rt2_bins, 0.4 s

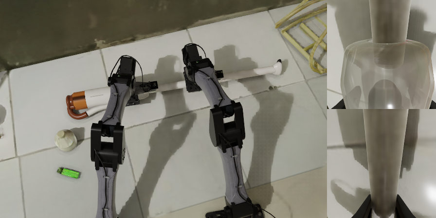R 544 -178 38, 32 -8 -94, -95 -2 -32, 32. L 545 79 29, 35 -7 -93, -94 -3 -35, 72. Camera -104 52 1204, 43 -7 -90, -16 -99 0

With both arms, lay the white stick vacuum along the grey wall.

0 130 129 134 128 125 130 176 129 130 134 130 125 133 62
